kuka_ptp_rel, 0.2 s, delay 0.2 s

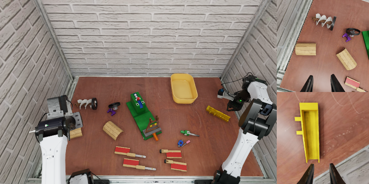R joints -27 130 115 -71 -7 -78, 418 -492 80, 10 9 -99, 78 -63 2, 29. L joints 15 54 64 -64 1 -4, 234 361 246, 56 13 -82, 29 -95 5, 28. Camera -131 70 901, 63 0 -77, 0 -100 0

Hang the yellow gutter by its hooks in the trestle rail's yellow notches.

R: PTP_REL {A1 -0.01, A2 0.03, A3 0.15, A4 -0.15, A5 0.06, A6 -0.13}
R: GRIP(27.0)
L: PTP_REL {A1 3.15, A2 -0.25, A3 1.37, A4 -1.28, A5 1.61, A6 3.14}
L: GRIP(27.7)
